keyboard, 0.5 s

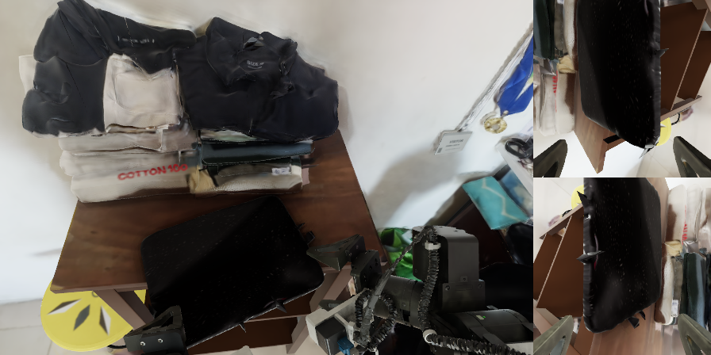R 118 483 183, -70 57 42, -27 -76 59, 94. L -82 482 88, 5 61 79, 26 76 -60, 94. Camera 554, 5 78 62, 100 -7 0

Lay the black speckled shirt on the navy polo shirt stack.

-
